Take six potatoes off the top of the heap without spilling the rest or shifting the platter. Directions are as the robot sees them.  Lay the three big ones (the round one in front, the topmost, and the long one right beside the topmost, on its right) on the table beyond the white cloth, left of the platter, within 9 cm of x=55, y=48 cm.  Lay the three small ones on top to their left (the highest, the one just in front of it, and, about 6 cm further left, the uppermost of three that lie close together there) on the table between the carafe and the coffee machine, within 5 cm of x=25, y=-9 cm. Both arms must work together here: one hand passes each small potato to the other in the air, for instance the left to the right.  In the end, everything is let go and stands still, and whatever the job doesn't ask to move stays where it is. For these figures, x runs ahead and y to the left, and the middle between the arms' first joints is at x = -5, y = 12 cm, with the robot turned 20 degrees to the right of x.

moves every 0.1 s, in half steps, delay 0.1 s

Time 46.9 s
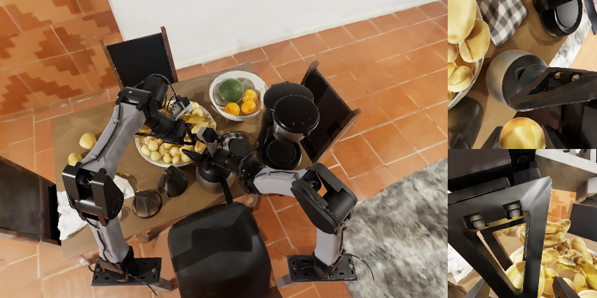C559 R466679366411502546546501589060 L468679365557582501576447462036

R500500500500500500460
R500500500500500500461
R499500497500498500465
R499500497500498500465
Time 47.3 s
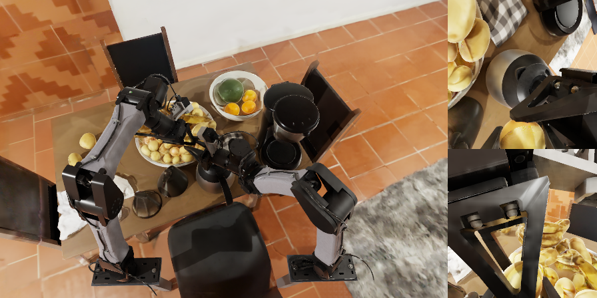C559 R466679366411502546546501589035 L468679365557582500576447462036

R499500497500498500465
L499502502500498500516
L499502502500498500516
L500502500500500500513
hold
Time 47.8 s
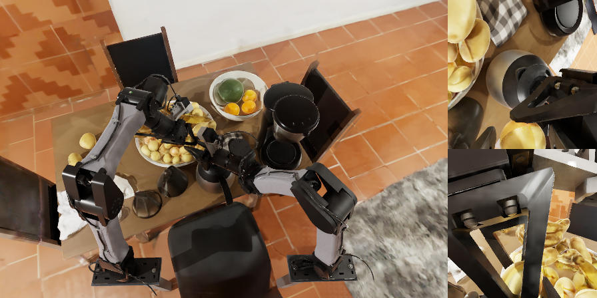C559 R466679366411502546546501589035 L468679365557582500576447462051

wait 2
L492488499
L483476500
R518500498497506497490 L471462502
R536502496491510495490 L465446513508500501500
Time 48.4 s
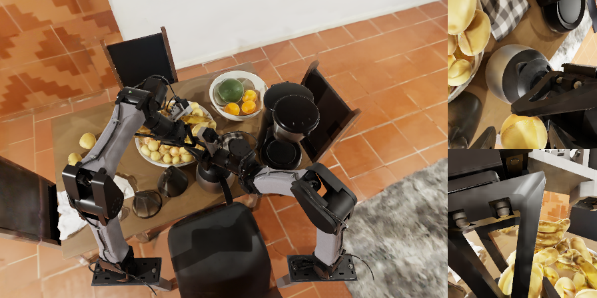C559 R466680366411503546546501589035 L467679363556583498577447464051

R567500493486518491490 L468456518514496503500
R591488489485524488490 L473474522518494509500
R588474492489526494490 L477488517515492510500
R596474501489530494490 L475498516516488514500
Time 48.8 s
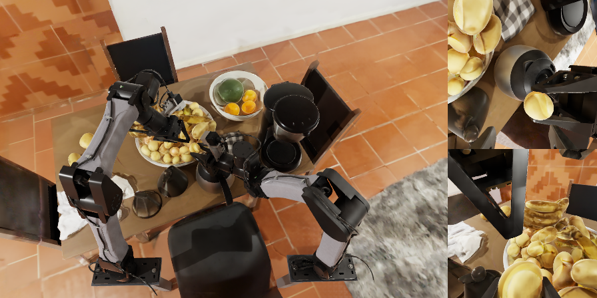C559 R474682362414515549551505586035 L462676366554584502579450465051

R604492502485532490490 L472506513515484516500
R599500503485530490490 L471502508515482518500
R601494503486532491490 L472498507515480518500
R603496500485532488490 L473500509518480520500
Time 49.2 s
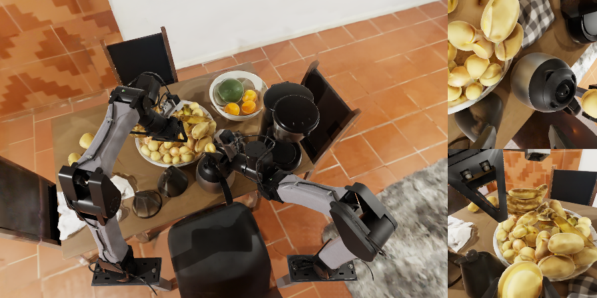C559 R485682361422526556560508580035 L459681370547588509585458468051

R597498498486532491490 L474500507516480519500
R597502502487534489490 L474504505516480521500
R601516503482536485490 L473508509517478523500
R581516507487530489490 L478498507515482518500
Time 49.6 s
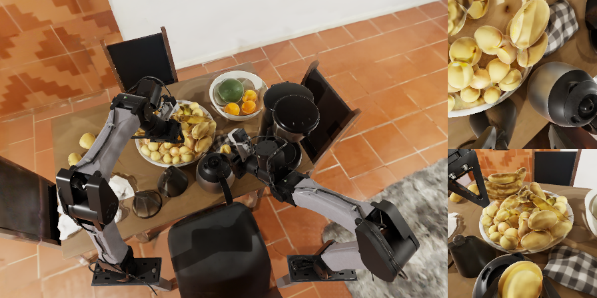C559 R498684360432539562570510570035 L456686372537591518591469474051

R572522512487532489490 L476500508516480521500
R572536514482536485490 L474504514519478522500
R571552522477540483490 L468512516522474527500
R560548535481544482490 L464514516521472529500
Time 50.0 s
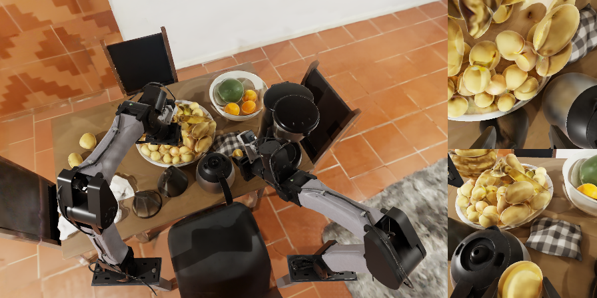C559 R508691359445554564580510559035 L453692375525593526596479481051

R548552543481544482490 L461512518521470529500
R542558543481542482490 L464508516522472527500
R534540534488534487490 L470496512519478522500
R529530530491530490490 L473488509516480519500
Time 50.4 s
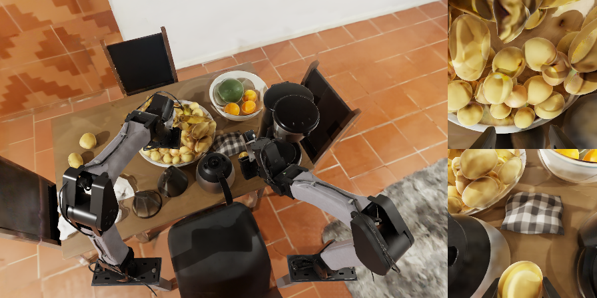C559 R513702363464568564590507544035 L449700378508593535599494491051

R526522529495528492490 L477482511518482515500
R522522527495526492490 L481484512517486513500
R524520522495522492490 L484486509513488511500
R523514519496520492490 L487482506513490511500
